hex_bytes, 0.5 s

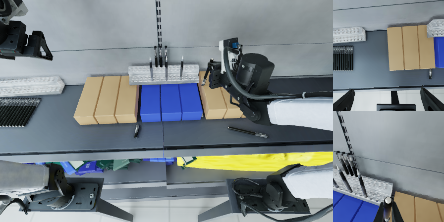R 158 363 466, -31 18 93, 95 -1 32, 10. L -352 254 364, -1 89 46, 100 2 -2, 92. Camera 557, 0 80 59, 100 0 0

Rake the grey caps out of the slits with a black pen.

80980F83C808809804FFF800800800800800800000
